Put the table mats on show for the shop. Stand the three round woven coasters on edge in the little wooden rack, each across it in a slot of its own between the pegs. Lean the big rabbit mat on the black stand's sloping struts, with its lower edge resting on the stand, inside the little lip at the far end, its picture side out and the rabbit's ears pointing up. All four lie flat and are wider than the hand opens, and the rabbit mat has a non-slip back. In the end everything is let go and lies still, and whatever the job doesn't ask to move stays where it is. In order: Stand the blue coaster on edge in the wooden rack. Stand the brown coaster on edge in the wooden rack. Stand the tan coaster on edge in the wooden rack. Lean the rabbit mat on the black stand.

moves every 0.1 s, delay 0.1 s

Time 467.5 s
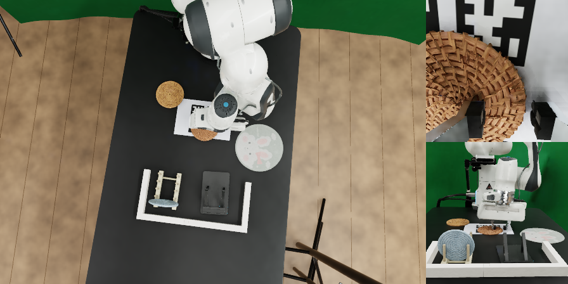C580 R500809316492600500600508496034e510658341

R499502501
R499502501
R499502501
R499502501
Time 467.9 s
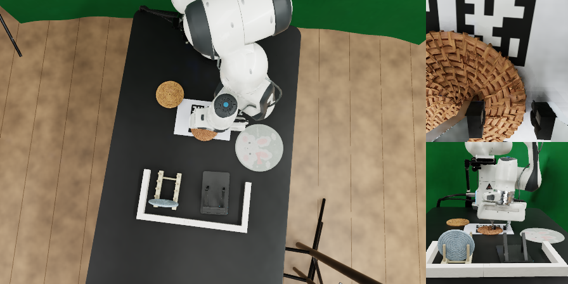C580 R500809316492600500600508496034e510658341

R499502501
R498502502
R496501502
R492500502
R487499502
R484499502
R482499503
R482499503
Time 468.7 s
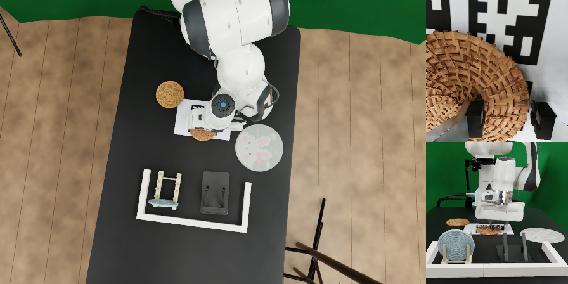C580 R497809316491600500600509496034e508658341

R483499503
R485499503
R486499503
R486499504
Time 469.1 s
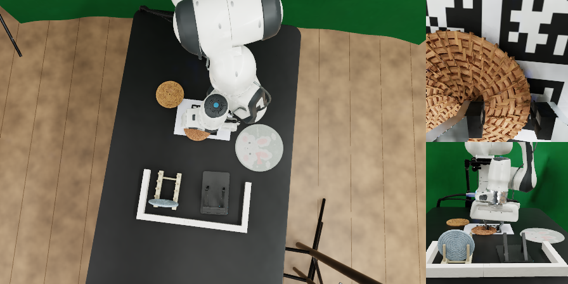C580 R492809316491600500599509495035e505658340

R485499504
R485499505
R485499505
R485499506
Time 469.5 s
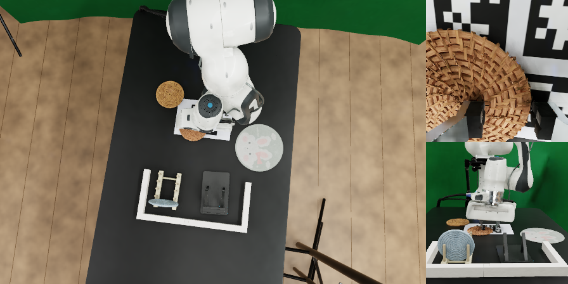C580 R488809316491600500599509495035e501658340

R485499506
R485499506
R484499506
R484499507
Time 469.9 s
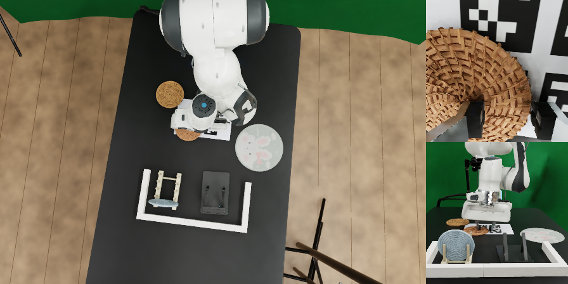C580 R484809316491600500599509495035e498658340

R484499507
R483499507
R483499507
R482499506
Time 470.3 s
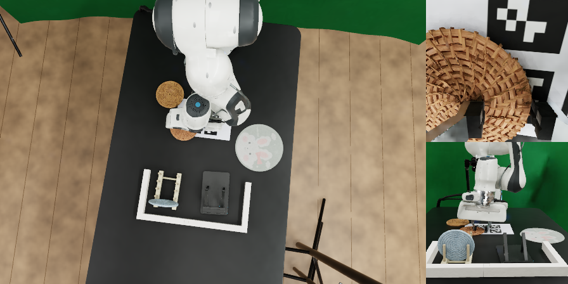C580 R479809316491600499599509495035e495658340

R482499506
R481499506
R480499506
R480499505
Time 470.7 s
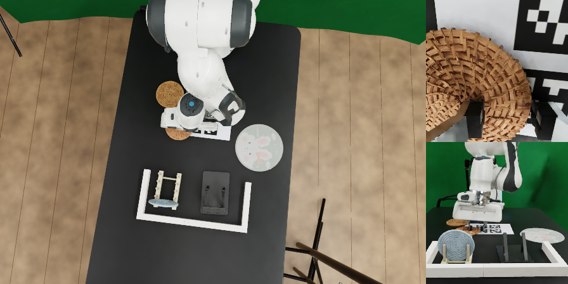C580 R475809316491600499599509495035e491658340

R479499505
R480499504
R480499503
R480499502
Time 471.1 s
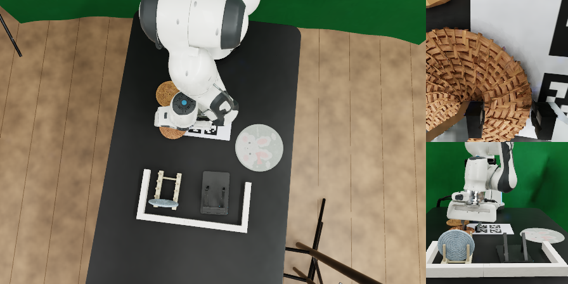C580 R469809317491600500599509495035e488658341

R481499501
R480499501
R480499501
R480499502
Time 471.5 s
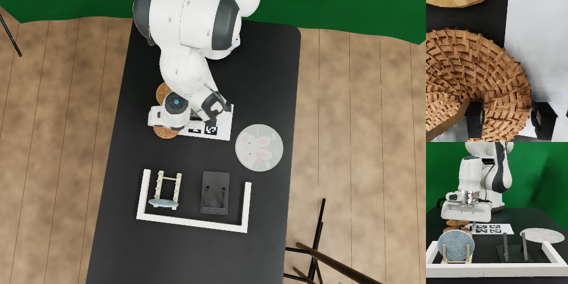C580 R464809318491600500599509495035e485658342

R479499502
R479499502
R479499502
R479499501
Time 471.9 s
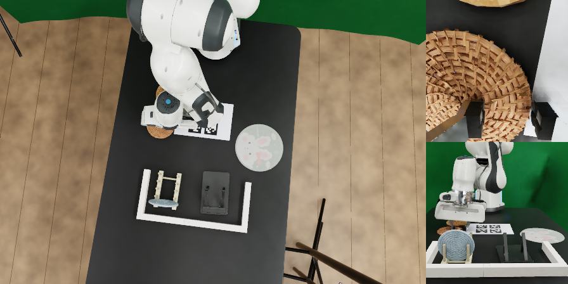C580 R457809318491600500599509495035e481658342

R479499501
R479499501
R479499501
R479499501
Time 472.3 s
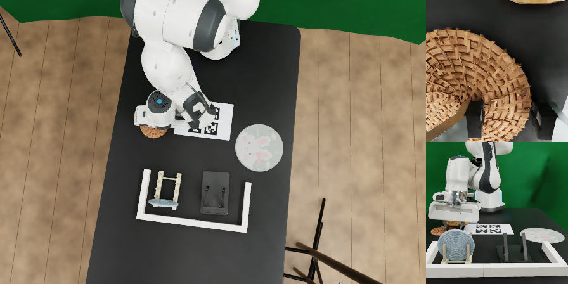C580 R451809318491600499599509495035e478659343

R479499502
R480499502
R480499502
R480499501
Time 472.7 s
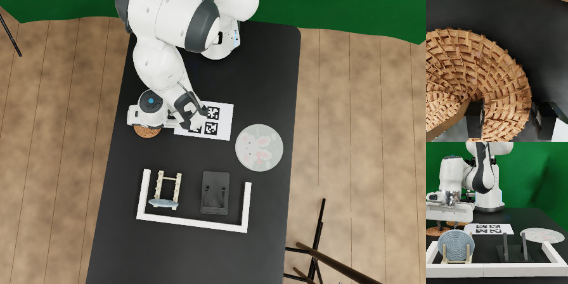C580 R445809319491600499599509495035e475659344

R479499501
R479499501
R479499502e497501501
R479499502e497501501
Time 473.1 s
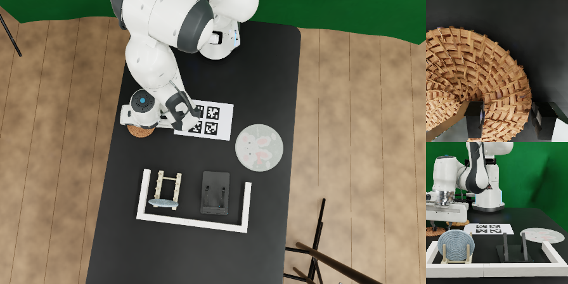C580 R439809319491600499599509495035e472659345

R480499500
R481499498
R480499500
R479499501
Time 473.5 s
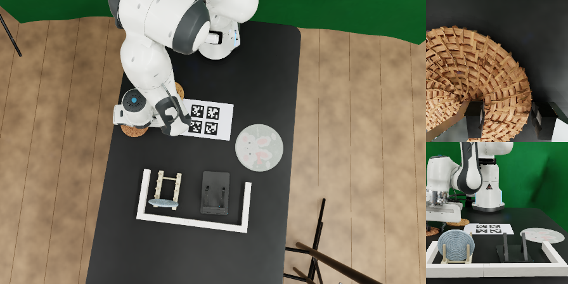C580 R432809319491600500599509496035e470660346

R479499501
R479499501
R480499500
R481499500
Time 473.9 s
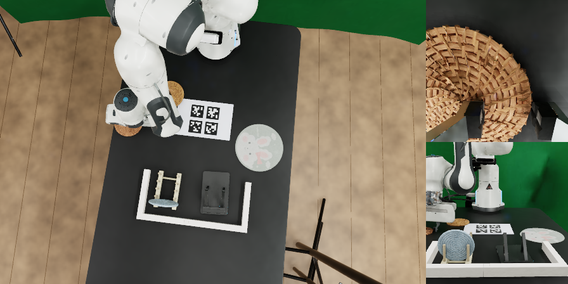C580 R426809320490600500599509495035e468661346

R482499500
R483499500
R484498500
R487497500
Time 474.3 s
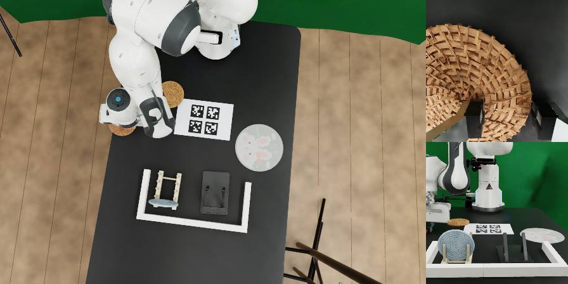C580 R421809320491600499599509495035e466662346

R491495500
R494485500
R497475500
R495469500499500493515
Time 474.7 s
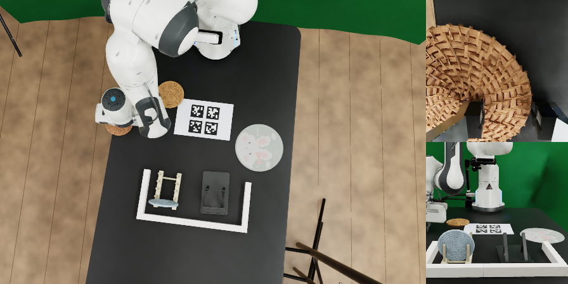C580 R418809321491600500599509495035e465662347

R495463500497502487515
R493463500494503482508
R489465502493503482500
R489469503493503483500
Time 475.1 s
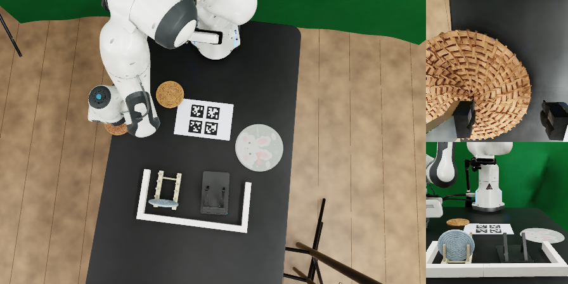C580 R416805321503600499600497492050e464659351

R494476501495503488500
R499480498496502490500
R502482495496502490500e499491517
R503482494495502489500e498491517
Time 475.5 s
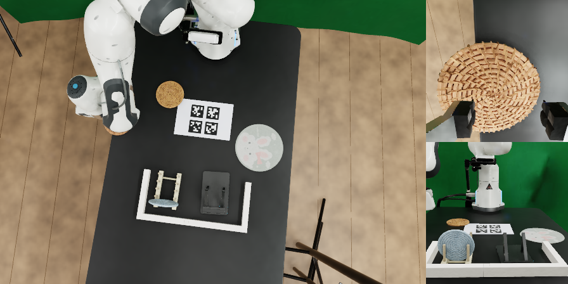C580 R411802324515599495598484490050e460656358

R499481496495502488500
R497481499495502489500
R498483499497502492500
R501485497498501495500
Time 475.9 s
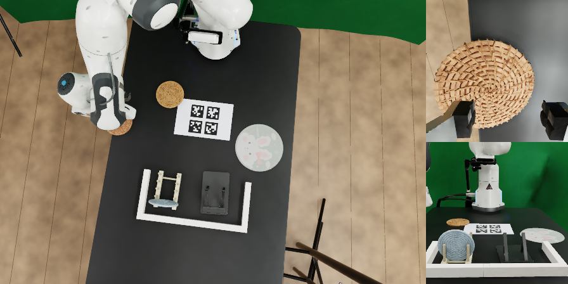C580 R410800324525596491596474488050e458656361

R505487495
R506488494
R506489495
R505489496
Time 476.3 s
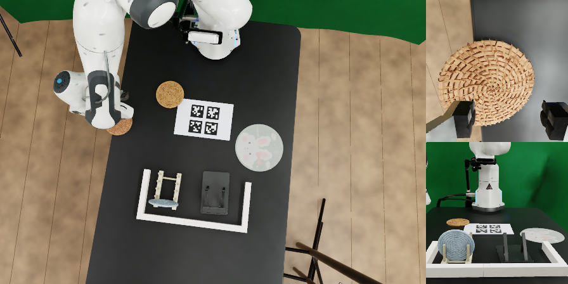C580 R410800324527596490595471488050e457656362

R504489497
R503490498
R503491499
R503494500
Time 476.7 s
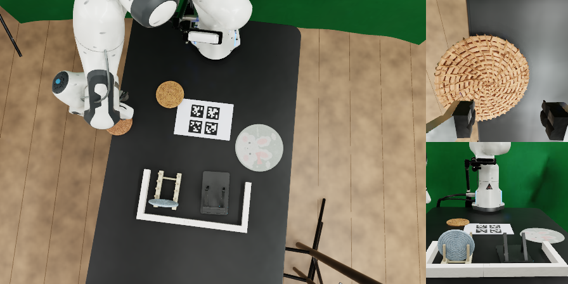C580 R410798323529595489595470489050e458656363

R503498501
R504501503
R503502503
R502502502
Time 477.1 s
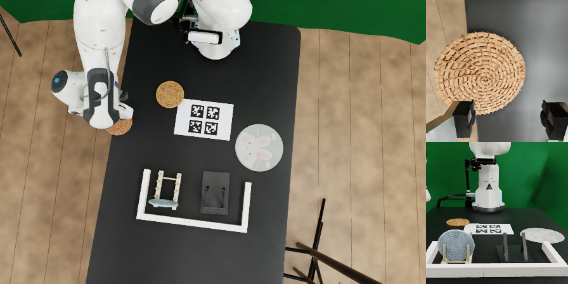C580 R411797323529595489595470489050e458655363

hold
hold
R498500501
R498500501
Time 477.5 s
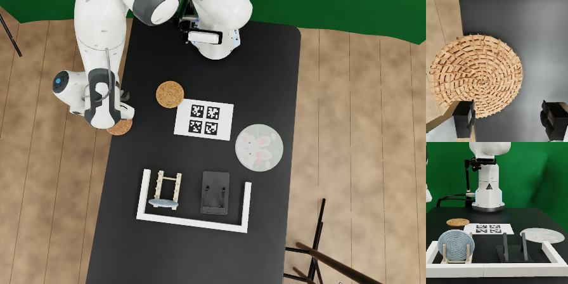C580 R411797323529595489595469488050e459655363

hold
hold
hold
hold
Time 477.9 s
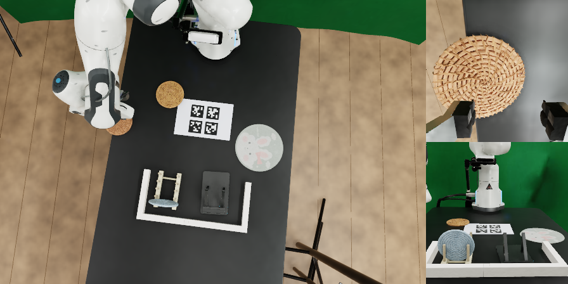C580 R411797323529595489595470488050e459655363

R498499501499501498500
R496499501498501495500
R492497503496503488500
R487496505494504481500
R480495506492504476500
R473497507490505475500
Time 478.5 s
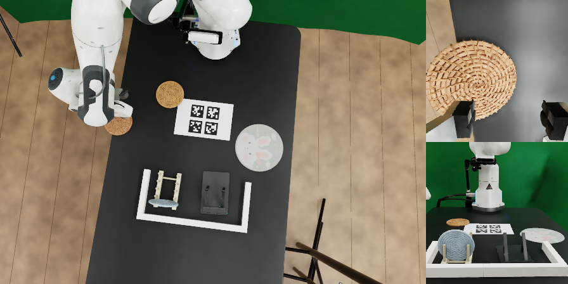C580 R412795324538591486590460485050e457655364

R471503506490505474500
R471509505490505473500
R472516504490504473500
R471520503490504473500
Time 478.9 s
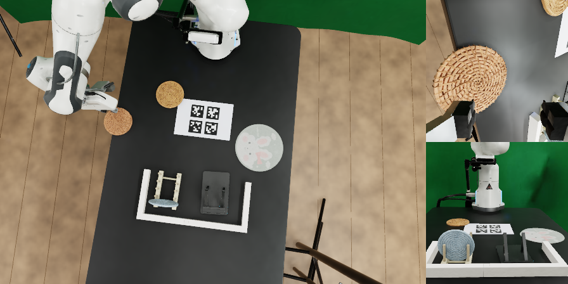C580 R406791328558578477576438483050e449659369

R471522503489504473500
R470523504489505472500
R470523504489505472500
R470523505489506472500
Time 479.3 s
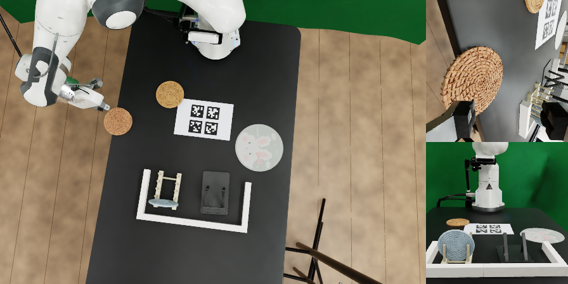C580 R401793330575558468557419485050e437672371

R472527503490506472500
R475530502490506472500
R480536500490507472500
R483540499490507472500
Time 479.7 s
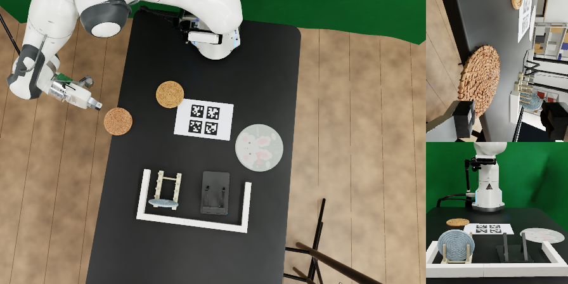C580 R396797332585534459533406490050e426689375

R490540498491506474500
R494537497491506476500
R502527493493504483500
R507517491494503489500
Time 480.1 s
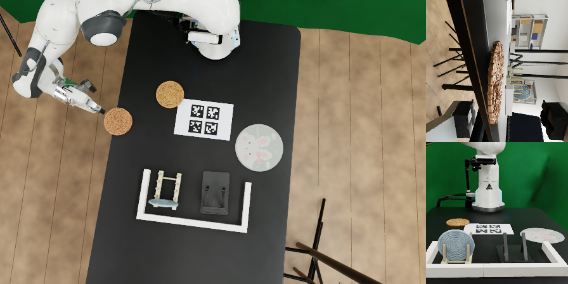C580 R395806331588513454511401494050e420708379

R509508490496502494500
R505501493497501496500
R505498494498501497500
R507499496498502497500
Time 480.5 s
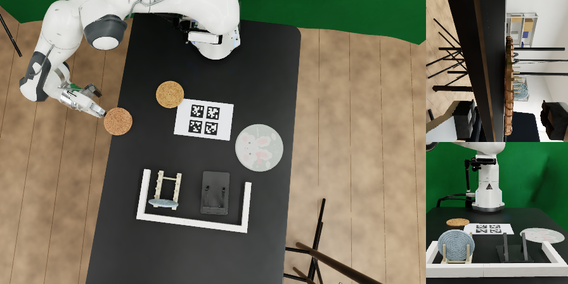C580 R398810328588504452504400498050e420716379

R509500496499502498500
R510500496499502498500
R511500496
R510499496
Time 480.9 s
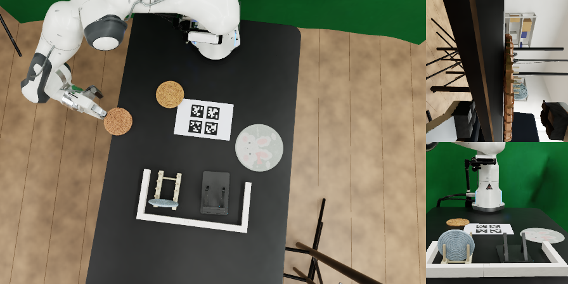C580 R399810327588503452502400498050e420715379

R510498497
R508499498
R506499500
R504500500
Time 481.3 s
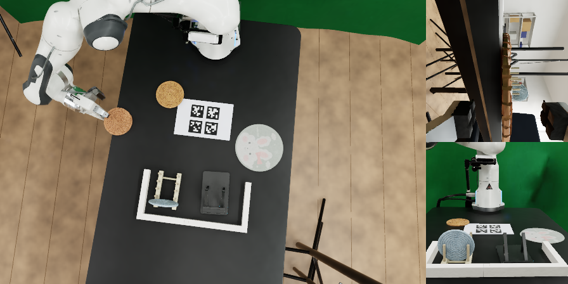C580 R402809326588503452502400497050e420714378

R503501501
R502501501
R502502501
R502501501
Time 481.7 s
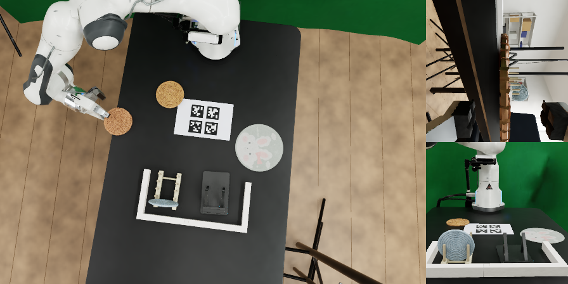C580 R402809326588503452502400497050e420713378

hold
hold
R498499502
R498499502
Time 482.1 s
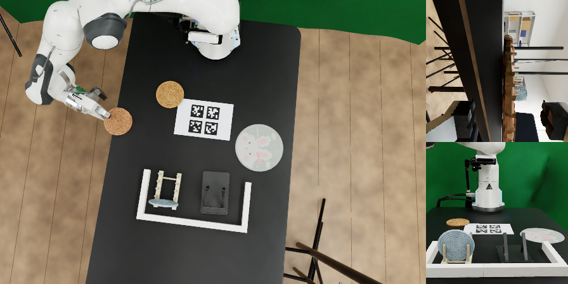C580 R403810326587502451502400499050e420713379

hold
hold
hold
hold
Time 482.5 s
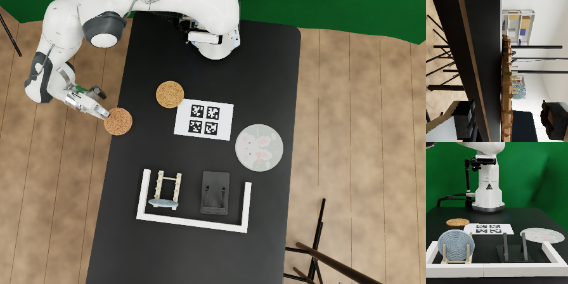C580 R402809326587502450501400499050e420713379

hold
hold
hold
R501501500500499500460
R501501500500499500460
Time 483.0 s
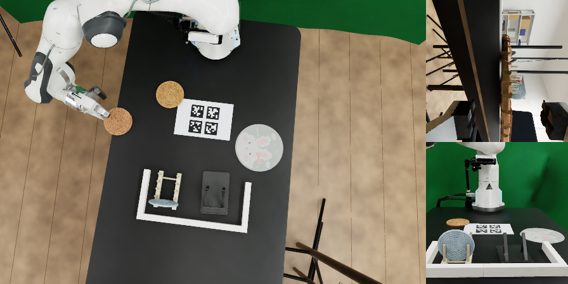C580 R402809326587502450501400499050e420713379

R501501500500499500465
R501501500500499500484
R501501500500499500495
R501501500500499500495
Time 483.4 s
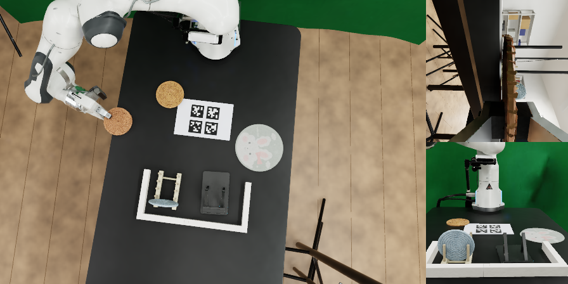C580 R402809326587502450501400499006e420713379

R500501500500499500495
R500495500
R500490501
R501478500499498502495
R502466499498496504495
R505457496496491509495
R509453494494487514495
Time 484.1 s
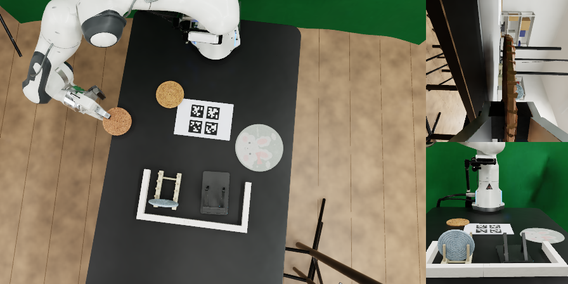C580 R402805325588502452503400501006e421709379

R512452492493483517495
R514454490493482519495
R516460489492482520495
R517464488492482520495
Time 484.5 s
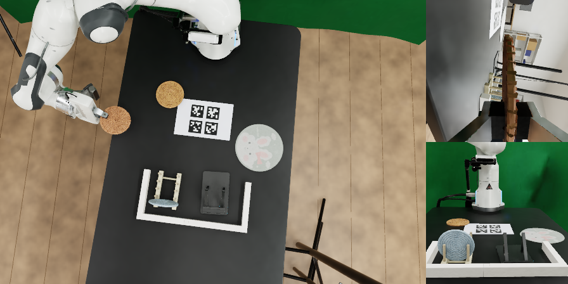C580 R404792322593513466518402511006e424696375

R519470485491483520495
R521474483491483520495
R522477481491483520495
R523478480491483520495
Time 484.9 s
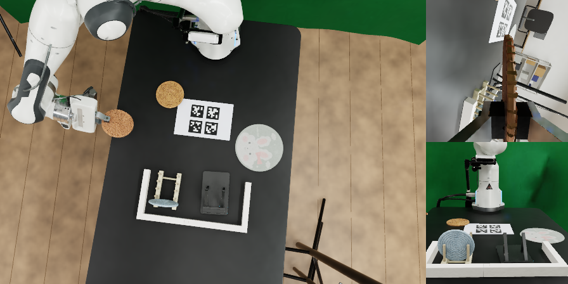C580 R409783316594529481533409525006e431683370

R523478479491483520495
R523478479491483521495
R522478479491483521495
R521477479491482521495
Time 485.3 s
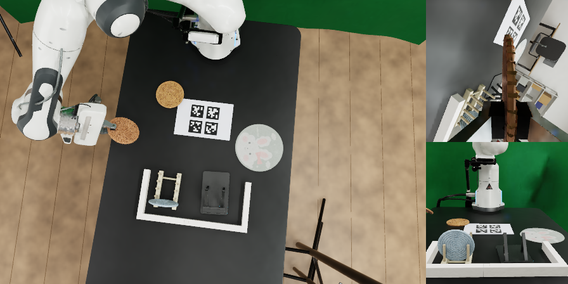C580 R415778309590544492543418538006e438674366

R521477479491482520495
R520478479491483520495
R520483478491483520495
R520487477490483520495
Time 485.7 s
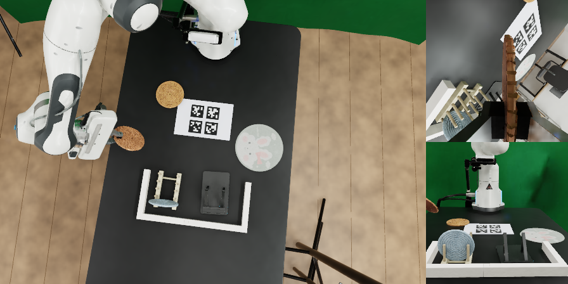C580 R423772299578563504550434556006e448663363

R521491476490483520495
R521494475490482520495
R521496474491482520495
R521496473491482520495
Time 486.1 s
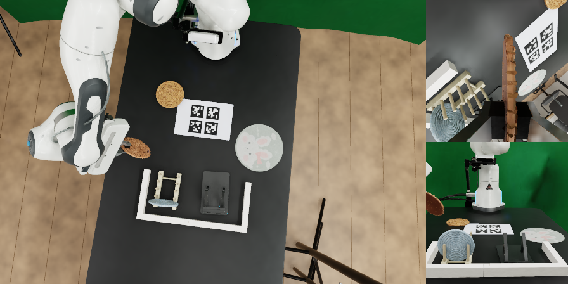C580 R430770290563577510550450571006e457657361

R521495472490483520495
R520495472490483520495
R520494472490483520495
R519494472490483520495
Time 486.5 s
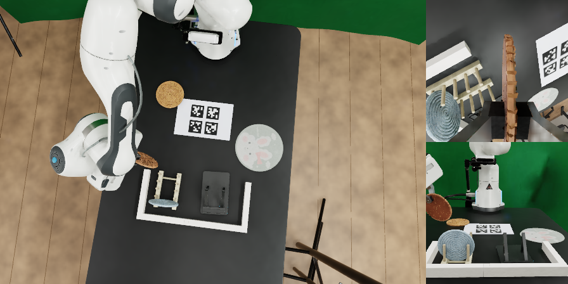C580 R438770281543589512544467584006e465653359

R520493471490483519495
R519493471490483519495
R519493470490483519495
R519493470490483519495
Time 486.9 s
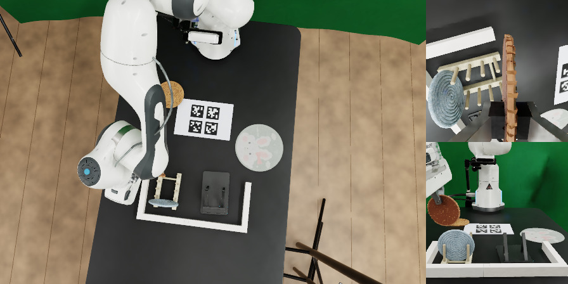C580 R445770271523597509531484594006e471651357

R519495471492486517495
R517497474493490514495
R511498479495494511495
R506500483496498507495e509502491
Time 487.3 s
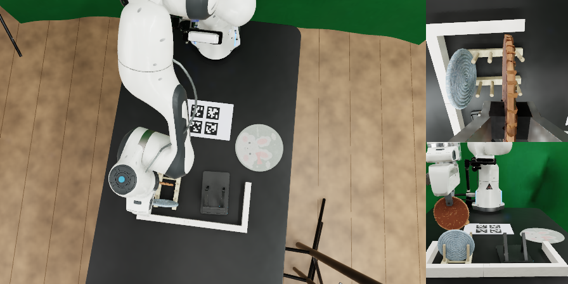C580 R452770263506600503516496599006e476650355

R502502486498500505495
R500504487499502503495
R500505487499502502495
R499505486499503502495
